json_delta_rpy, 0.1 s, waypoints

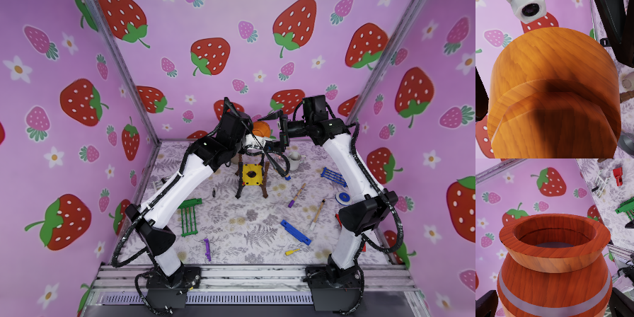R 391 -35 408, 18 94 -30, -48 -18 -86, 93. L 400 30 408, 85 -30 -43, -38 21 -90, 32. Camera -124 55 882, 64 0 -77, 0 -100 -1

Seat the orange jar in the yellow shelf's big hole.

{"right": {"position": {"x": 11.4, "y": 7.4, "z": -7.9}, "rotation": {"roll": 0.5, "pitch": 0.2, "yaw": -0.6}, "grip": 1.00}, "left": {"position": {"x": -0.7, "y": 0.8, "z": 0.1}, "rotation": {"roll": 0.0, "pitch": 0.2, "yaw": 0.1}, "grip": 0.00}}
